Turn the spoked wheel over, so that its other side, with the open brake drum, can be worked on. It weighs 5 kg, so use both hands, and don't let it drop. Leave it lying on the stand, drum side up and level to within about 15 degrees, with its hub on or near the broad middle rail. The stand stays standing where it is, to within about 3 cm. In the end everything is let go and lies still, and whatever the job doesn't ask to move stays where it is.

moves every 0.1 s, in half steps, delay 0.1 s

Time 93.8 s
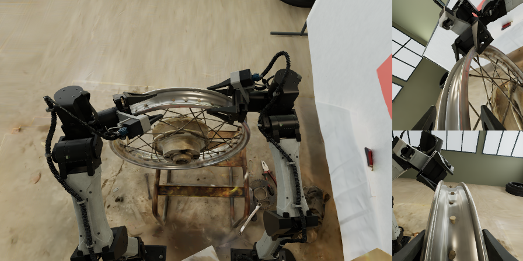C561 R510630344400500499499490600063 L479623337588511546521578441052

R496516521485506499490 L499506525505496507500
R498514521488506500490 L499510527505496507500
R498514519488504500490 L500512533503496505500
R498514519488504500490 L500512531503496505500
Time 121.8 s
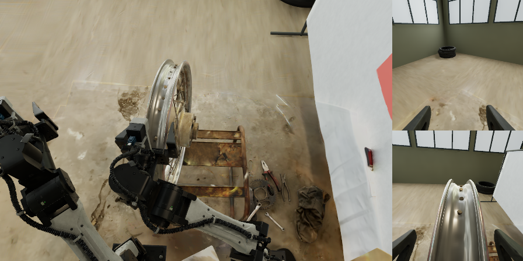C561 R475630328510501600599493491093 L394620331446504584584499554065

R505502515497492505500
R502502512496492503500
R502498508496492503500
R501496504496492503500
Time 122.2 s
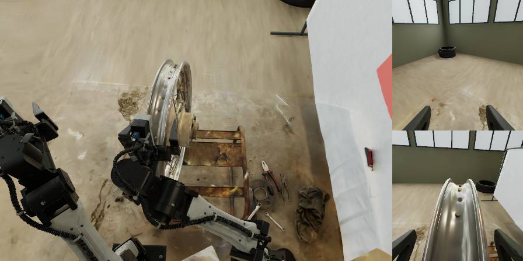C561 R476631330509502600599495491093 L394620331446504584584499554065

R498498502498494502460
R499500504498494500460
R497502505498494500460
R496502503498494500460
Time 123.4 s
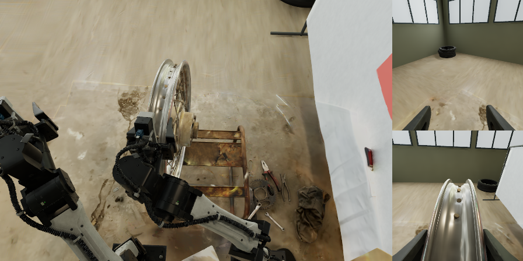C561 R477630330507504600600496493064 L394620331446504584584499554065

R492502500
R494502501
R494502501
R494502501
R494502501
R494502501
R494502501
R494502501
R496502501
R496502501
R496502501
R502502500
R508500498500496502490
R516500497501494504490
R524500495501492506490
R534498495502490508490
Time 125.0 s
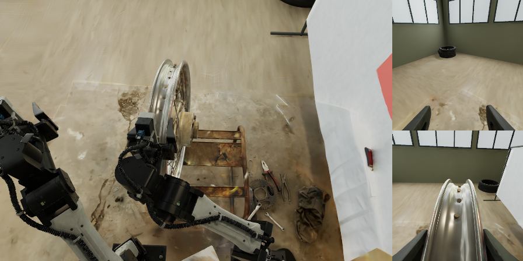C561 R477630330505503600600496495064 L394620331446504584584499554065

R542498496500488510490
R553498502500486512490
R562498504499484515490
R571498508498486519490
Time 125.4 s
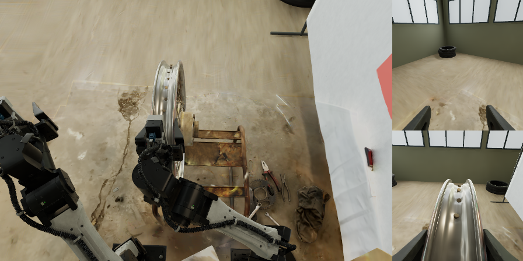C561 R481630329494503600600496506064 L394620331446504584584499554065

R574498514496488519490
R573500516494492522490
R566502513494494520490
R550504504495496513490
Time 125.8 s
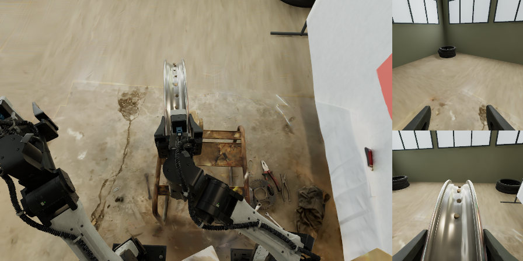C561 R490629332485504599599504515064 L394620331446504584584499554065

R536506499494494509490
R530506496495494505490
R525508495495492503490
R521508494495492503490
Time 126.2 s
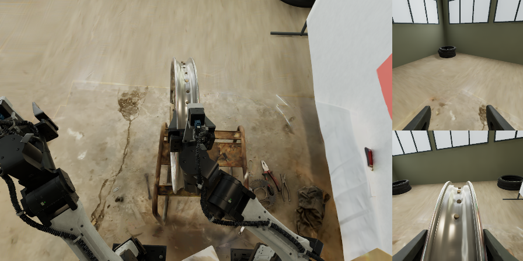C561 R496629335485504599598511515064 L394620331446504584584499554065

R519508494494492501490
R513508491494492499490
R510508490494490499490
R506508491495490497490
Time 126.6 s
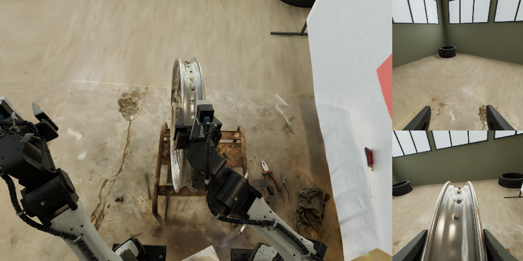C561 R500629336485505599598514515064 L394620331446504584584499554065

R504508487495490497490
R499506486495490497490
R495506483497490495490
R495506483497490495490
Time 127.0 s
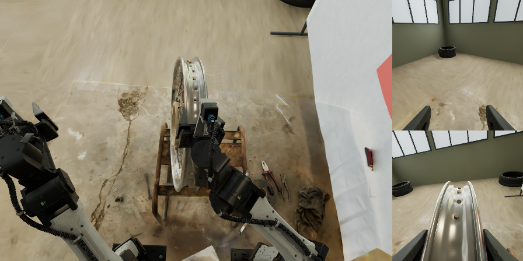C561 R501629337484505599598515515064 L394620331446504584584499554065

R493506483497490495490
R493506483497490495490
R493506483497490495490
R493506483497492495490
R493506487497494495490
R494506491499496496490
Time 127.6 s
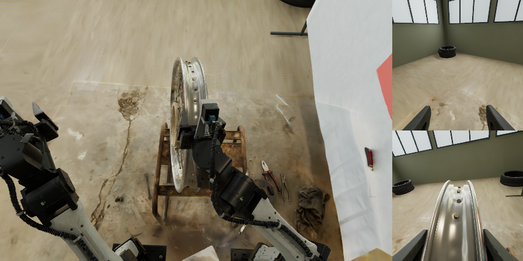C561 R501629336482506598598515517064 L394620331446504584584499554065

R493504495
R493504497
R494502501
R495502503
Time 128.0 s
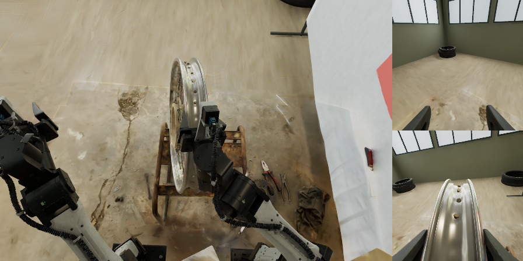C561 R501630335481507598597514518064 L394620331446504584584499554065

R497502505
R497502505
R497502505
R497502505
R497502505
R497502505
R497502505
R502502508498498500490
R505502513496496503490
R513502522495494503490
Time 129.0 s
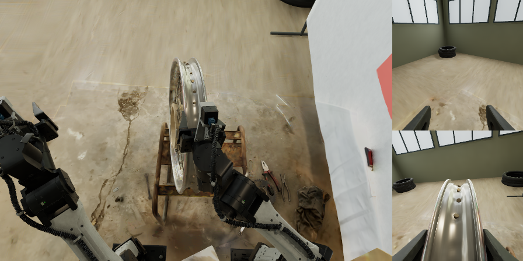C561 R501629335480507598597513519064 L394620331446504584584499554065

R518502527493492504490
R523502534491492506490
R528504537489490504490
R529504541487488505490
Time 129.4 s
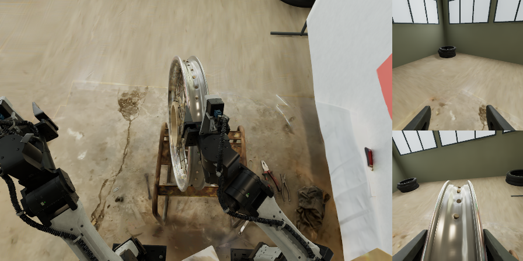C561 R503629339477507597596517522064 L394620331446504584584499554065

R529506541485486505490
R527506546482482504490
R527508554482480504490
R530510557481484506490
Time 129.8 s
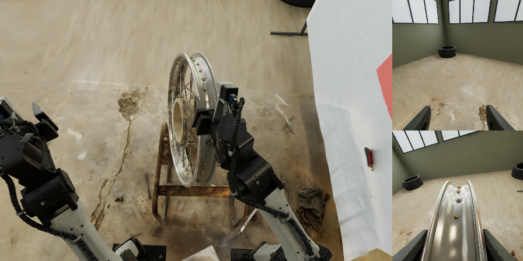C561 R509629347471512595594522525064 L394620331446504584584499554065

R531514553481490508490
R535520544482500510490
R540524537480508512490
R548528527478514515490
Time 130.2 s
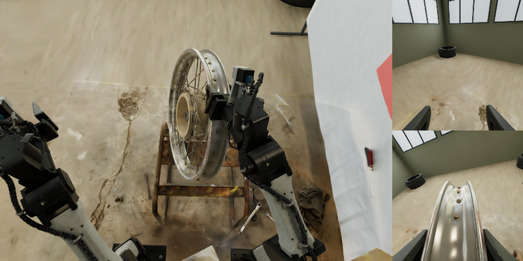C561 R517629356470518594592531524064 L394620331446504584584499554065

R553532520478518515490
R555536511478518515490
R552536506480514514490
R546538497480512512490
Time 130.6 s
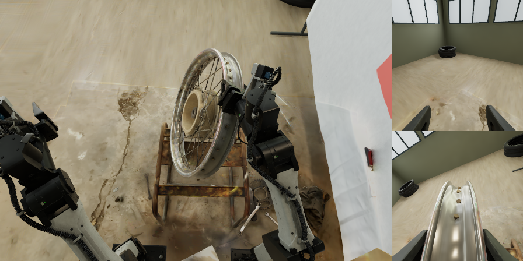C561 R529633361480524595590544508064 L394620331446504584584499554065

R541536490482508512490
R535536479482502510490
R529536472484498509490
R522536465484492509490
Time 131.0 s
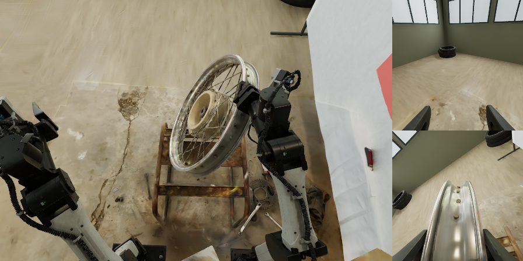C561 R542639362491532595582556489064 L394620331446504584584499554065

R514530458487488509490
R501524455494480509490
R487512454500474512490
R482504461507472517490
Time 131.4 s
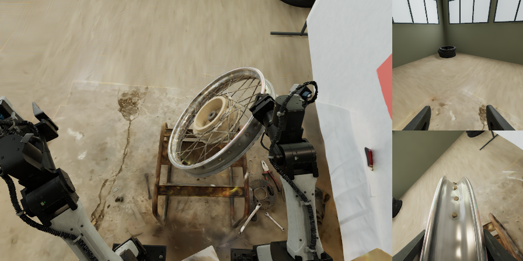C561 R555650357499544590575559472063 L394620331446504584584499554065

R477494468512472520490
R470482471520468520490
R460470473527464521490
R450452475535458524490
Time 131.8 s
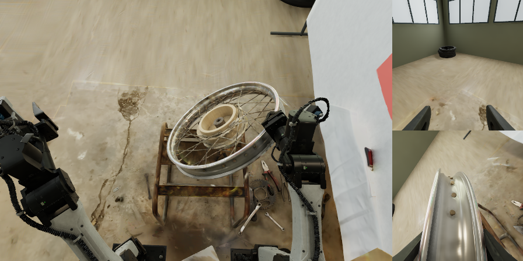C561 R566665349503556583568560457061 L394620331446504584584499554065

R437426480549454529460
R416374500564450526460
R421304522589456515460
R500500500500500500460
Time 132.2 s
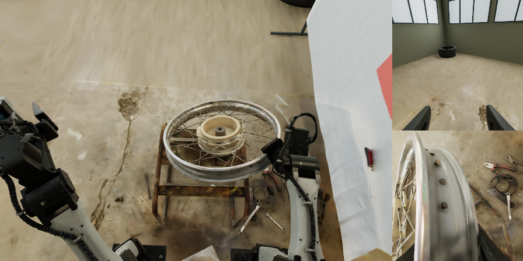C561 R567700336495587550560543432050 L394620331446504584584499554065

R500500500500500500460
R498500498499502504460
R498496498501504506460
R498488509505504505460
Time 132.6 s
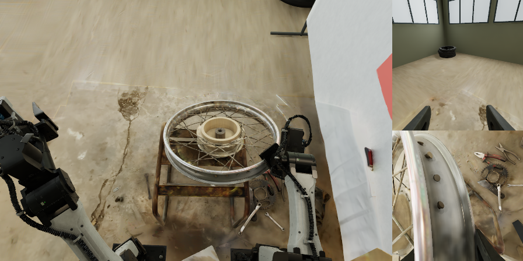C561 R567705333494591542561537430045 L394620331446504584584499554065

R500480518513504504460
R502472528517504503460
R503466536523504502460
R504460542527504501460
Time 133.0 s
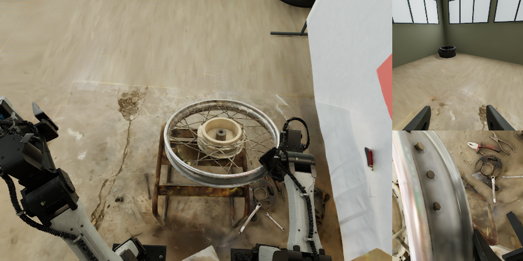C561 R566708329493594535561532427041 L394620331446504584584499554065

R505458546529504500490
R505456546529504500490
R505456546529504500490
R504460542527504501490
R503466536523504502490
R502472528518502500490
R500480520515502501490
R499484516511502502490
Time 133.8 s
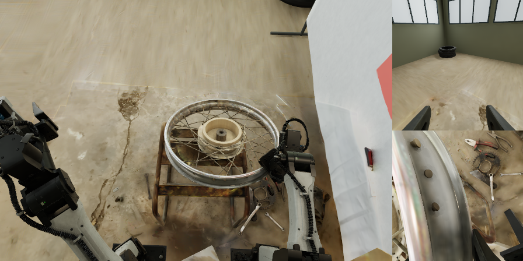C561 R566709328492594532561530427040 L394620331446504584584499554065

R498492509505502503490
R498500502515502501490
R497510495523502502490
R496516491531502502490
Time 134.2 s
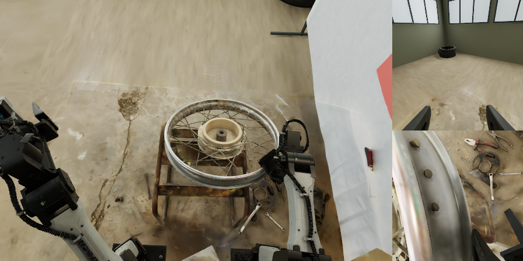C561 R566711326492595532561530426038 L394620331446504584584499554065

R499506506541502500464
R508476539561508500470
R520452559573512496473
R522438567569516496473
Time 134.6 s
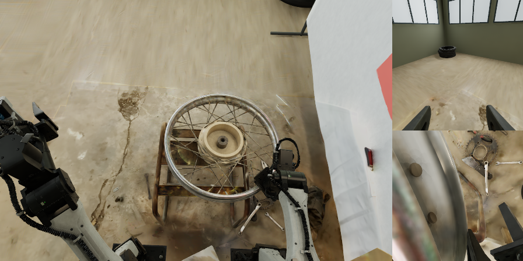C561 R562724315488595528564529429027 L394620331446504584584499554065

R522434567565514497473
R524432567563514498490
R524432567563514498490
R525432566562512496490
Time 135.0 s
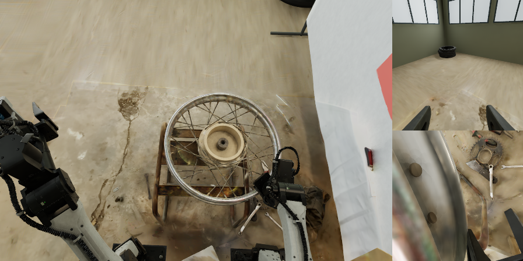C561 R562727314488593536563535431027 L394620331446504584584499554065

R525430566562512496490
R526428568560512496490
R526424568558512495490
R526422568556512495490
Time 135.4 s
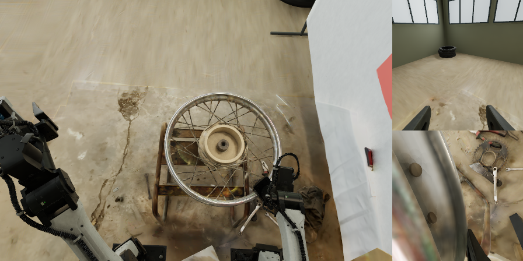C561 R562730313487590542562540433027 L394620331446504584584499554065

R526420568554512495490
R526418570552512494490
R526414570552512494490
R526414570550512494490
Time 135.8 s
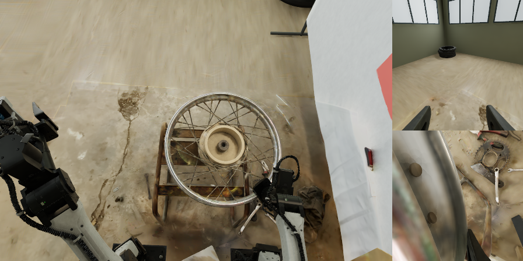C561 R562731313487589544562542433027 L394620331446504584584499554065

R526414570550512494490
R526414570550512494490
R524414571550510494490
R524416569550510494490
R522418569547510493490
R524424569546508493490
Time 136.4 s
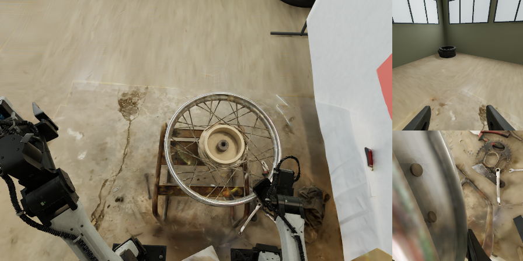C561 R562729313487588546561544434029 L394620331446504584584499554065

R523432565541506490490
R523434565539504490490
R523434565539504490490
R523434565539504490490
R523434565539504490490
R523434565539504490490
R523434565539504490490
R523434565539504490490
R523434565539504490490
R523434565539504490490
R523434565539504490490
R500500500500500500490
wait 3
R501494504500500498490
R501490504497500496490
R501482506493500495490
R499476506489500494490
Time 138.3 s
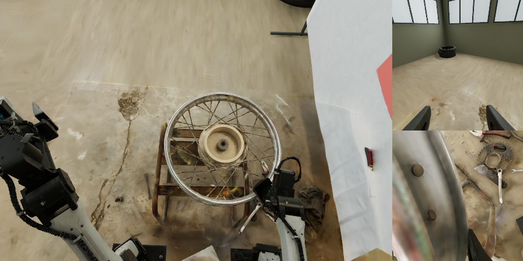C561 R562728313487587547560545433029 L394620331446504584584499554065

R500468508486500491490
R500466510484500491490
R500468510484500491490
R500468510486498491490
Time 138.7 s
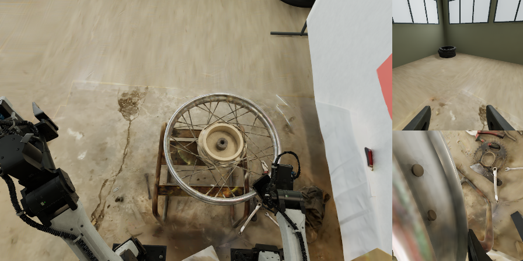C561 R561725314490591541560538430029 L394620331446504584584499554065

R500472510488498490490
R500474510490498492490
R500478510492498491490
R502480510495498493490
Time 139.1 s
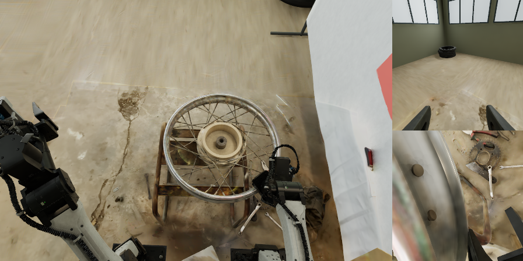C561 R561722315492593535561532428029 L394620331446504584584499554065

R502484508496498493490
R502488508497498495490
R502488508499498494490
R504488509499498494490
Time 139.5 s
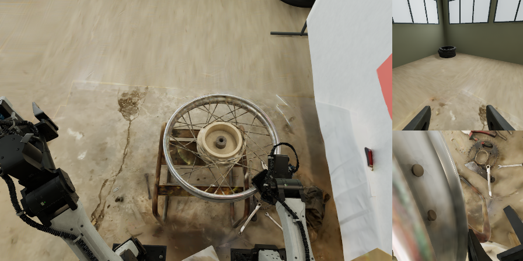C561 R560721315493594534561531427029 L394620331446504584584499554065

R504488509499496494490
R504490509499496494490
R504490509499496494490
R504490509499496494490
R504490507499496494490
R504490509499496494490
R504490507499496494490
R504490509499496494490
R504490509499496494490
R504490509499496494521
R504490507499496494521
R504490507499496494519
R507520493488498490500
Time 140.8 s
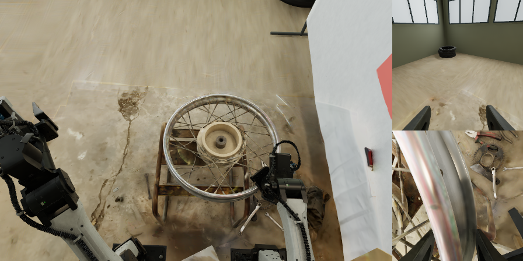C561 R560715318491591541560538430049 L394620331446504584584499554065

R513550471473500489500
R500500500500500500500
R500500500500500500500
hold
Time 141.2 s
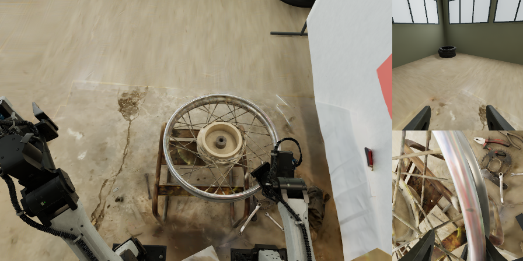C561 R559713321490589545560541432049 L394620331446504584584499554065

hold
hold
R507500493500500498507
R512500489500500498507
R517498482498500498509
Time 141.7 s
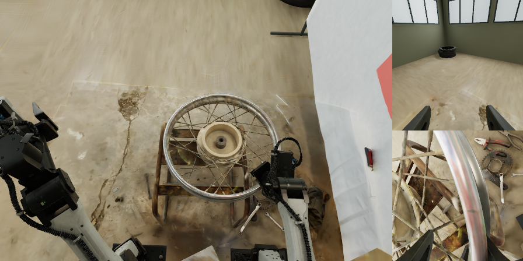C561 R559713321490588546560542432054 L394620331446504584584499554065

R518496476498498498506
R514490469498498498505
R509486464496496499500
R507472456494496499500
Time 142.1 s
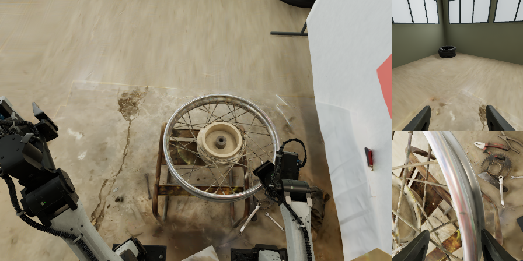C561 R562711321491587548560543432062 L394620331446504584584499554065

R507462452490496500500
R506446446490496500500
R504442438488496500500
R503438432486496501500
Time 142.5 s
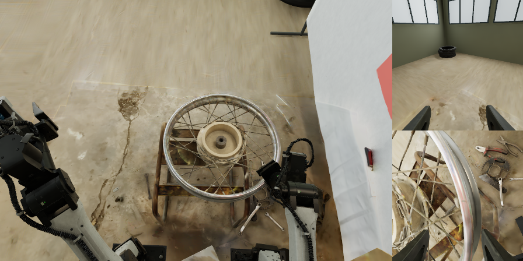C561 R564702319492586551560545434062 L394620331446504584584499554065

R502436428484496501500
R500444431482494502500
R500458437480494502500
R496490448476494503500
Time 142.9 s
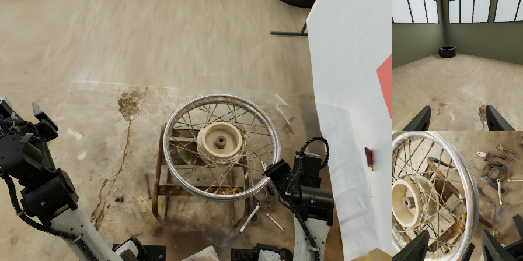C561 R565688313493584554560547435062 L394620331446504584584499554065

R494514458476494503500
R493524465478496502500
R494522471482496502500
R495518475484496503500
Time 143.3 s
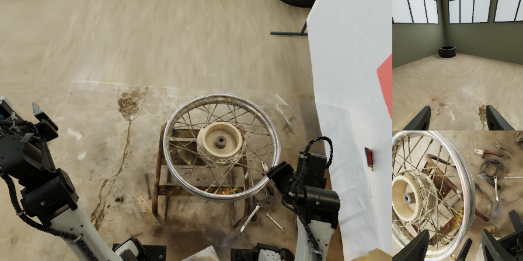C561 R565685311492586551560545434062 L394620331446504584584499554065

R495518476484496503500
R496516480486498503500
R497510486492498502500
R498504492
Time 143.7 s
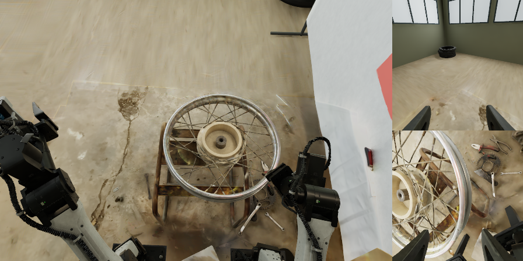C561 R565687308490588546561542433062 L394620331446504584584499554065

R499502496
hold
hold
hold
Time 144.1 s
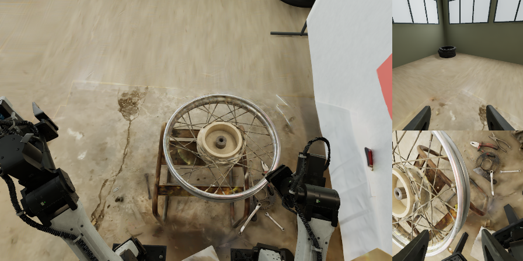C561 R564688308490589545561542432062 L394620331446504584584499554065

hold
hold
hold
hold
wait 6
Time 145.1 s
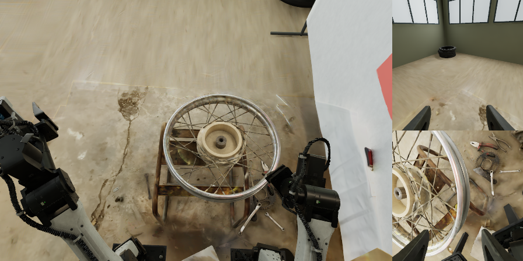C561 R564688307490589545561542432062 L394620331446504584584499554065

done
